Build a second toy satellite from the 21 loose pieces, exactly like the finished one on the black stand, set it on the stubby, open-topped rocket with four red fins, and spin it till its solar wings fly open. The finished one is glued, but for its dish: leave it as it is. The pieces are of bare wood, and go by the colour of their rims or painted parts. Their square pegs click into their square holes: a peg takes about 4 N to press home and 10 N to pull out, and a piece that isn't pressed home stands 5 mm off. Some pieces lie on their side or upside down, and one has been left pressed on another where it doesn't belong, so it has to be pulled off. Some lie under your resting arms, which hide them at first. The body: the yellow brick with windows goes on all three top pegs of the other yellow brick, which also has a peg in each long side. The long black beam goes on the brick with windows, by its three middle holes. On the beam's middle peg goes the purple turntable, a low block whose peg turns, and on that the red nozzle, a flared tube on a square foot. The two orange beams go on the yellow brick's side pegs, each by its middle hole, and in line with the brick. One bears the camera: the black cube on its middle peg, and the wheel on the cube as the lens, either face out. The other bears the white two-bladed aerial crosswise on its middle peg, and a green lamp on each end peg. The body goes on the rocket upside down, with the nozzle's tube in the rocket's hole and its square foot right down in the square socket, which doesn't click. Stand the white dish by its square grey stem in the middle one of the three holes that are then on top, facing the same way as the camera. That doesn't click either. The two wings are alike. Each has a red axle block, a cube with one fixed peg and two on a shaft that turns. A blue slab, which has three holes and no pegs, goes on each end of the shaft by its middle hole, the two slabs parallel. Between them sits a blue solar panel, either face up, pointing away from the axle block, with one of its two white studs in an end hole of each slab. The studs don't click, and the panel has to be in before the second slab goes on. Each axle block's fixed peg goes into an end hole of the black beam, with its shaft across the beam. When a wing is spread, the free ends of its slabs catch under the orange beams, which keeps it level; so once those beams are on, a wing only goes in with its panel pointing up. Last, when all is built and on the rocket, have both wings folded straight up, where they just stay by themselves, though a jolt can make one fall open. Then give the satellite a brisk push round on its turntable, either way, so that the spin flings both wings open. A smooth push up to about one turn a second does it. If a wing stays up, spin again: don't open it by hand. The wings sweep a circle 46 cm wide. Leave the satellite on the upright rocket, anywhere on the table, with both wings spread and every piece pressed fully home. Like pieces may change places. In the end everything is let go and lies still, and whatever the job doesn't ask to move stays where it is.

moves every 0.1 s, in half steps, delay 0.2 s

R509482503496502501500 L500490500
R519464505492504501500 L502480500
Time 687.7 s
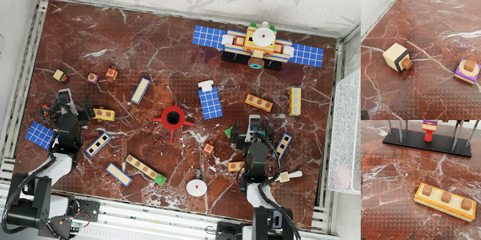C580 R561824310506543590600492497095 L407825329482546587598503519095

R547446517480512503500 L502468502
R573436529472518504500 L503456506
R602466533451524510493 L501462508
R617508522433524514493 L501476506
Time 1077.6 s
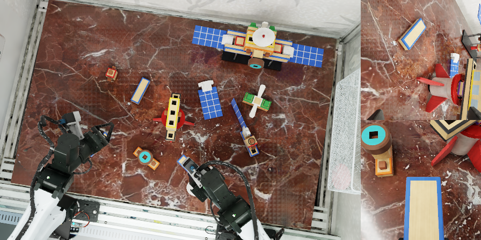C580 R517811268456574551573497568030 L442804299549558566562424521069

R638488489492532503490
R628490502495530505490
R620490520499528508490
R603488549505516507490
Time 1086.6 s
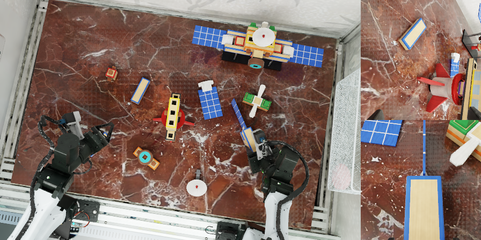C580 R562827289473571565593500538047 L442804299548560564565426520069

R512466474 L475544471488556579494
R513460468 L468552466484562581494
R515456465500500500500 L468552461482572580494
R513456464 L467552459480576578500
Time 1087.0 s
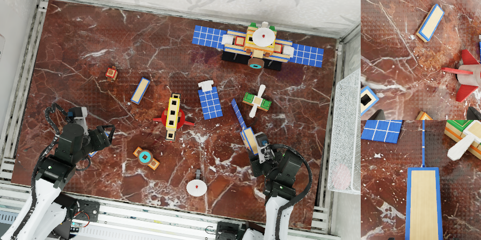C580 R564824285474571566593500537047 L440809298538577551587452507065

R504472473 L467550457475582575500
R499486482 L465546457473584571500
R496494490 L463544457469588563494
R499492496 L463542455464590558494
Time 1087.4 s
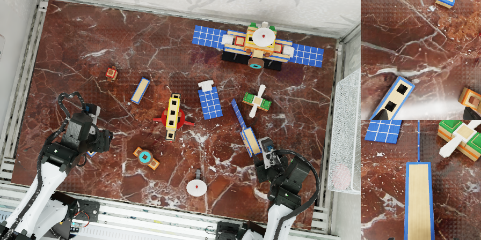C580 R566819282474571566593500536047 L436815296523592530596483478062

R502490500 L463540457465584550495
R502490502 L464536461466576542500
R502490502 L467532467472558531500
R502492502 L469528472477544522500
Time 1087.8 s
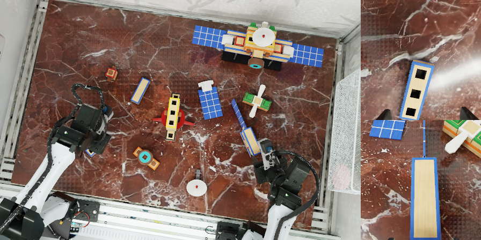C580 R565819281473571565593501537047 L433822293508599510583499444055

R502494500 L474524478484528515500
R502496500 L477522483489516510500
L481516483491510507500
L485516480491506505500
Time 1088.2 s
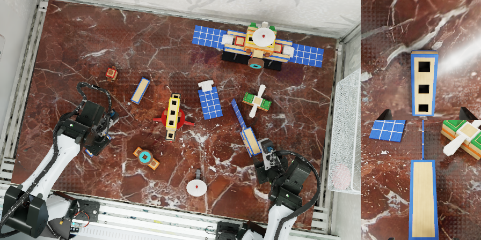C580 R566818281474571565593500537047 L430825292502600504573501431055

L488514478489506506500
L488512478489504506500
L488512478489504506500
L488512478489502506500
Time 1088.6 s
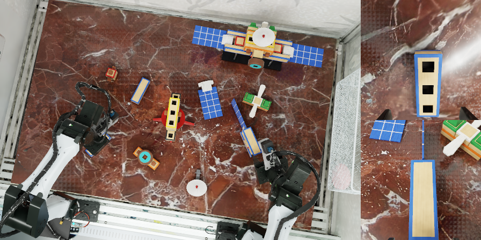C580 R566818281473571565593500537047 L430826293502600504572502430055

L489510479489502506500
L491506481490502504500
L494502487494500503500
L497500492
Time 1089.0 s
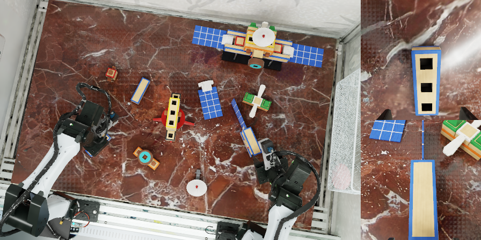C580 R566818281473571565593500537047 L429827291500600501571500429055

hold
hold
hold
hold
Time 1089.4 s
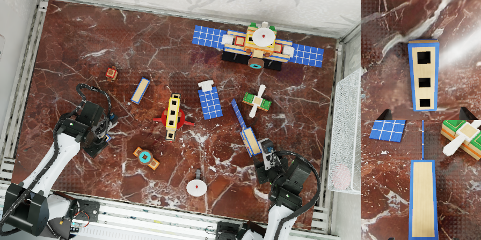C580 R566818281473571565593500537047 L428827290500600499571500429055

L502514502
L504530501
L504548501502502500500
L507556507
L508554513
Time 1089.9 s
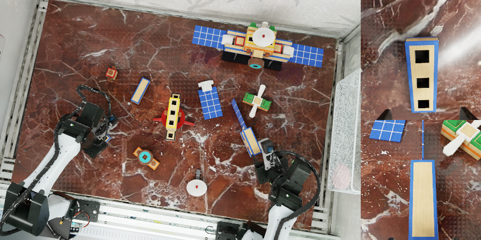C580 R566818281474571565593500537047 L427831288499600497571499429055

L511548519508500497500
L511536521508500497500
L511526521508500497500
L511514519508500497500
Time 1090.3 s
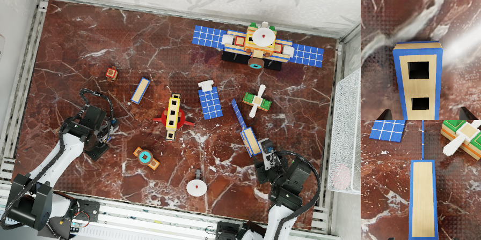C580 R566818281474571565593500537047 L427839287498600496571499429055

L508508515508500497500
L508504511506500497492
L505504507504500497492
L505502507
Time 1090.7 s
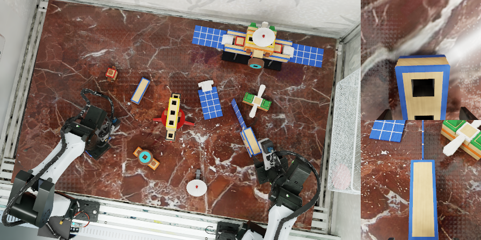C580 R566818281474571565593500537047 L428840289499600498571499429052

L505502507
L505502505
L503502504
L502502502500500500493
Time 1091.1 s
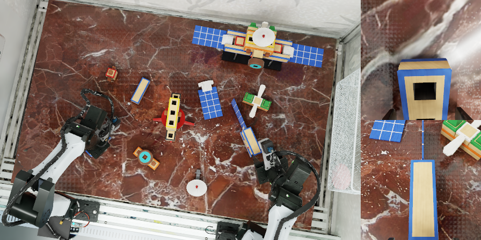C580 R566818281474571565593500537047 L428840290500600500571500429048

L500502500500500500493
hold
hold
hold
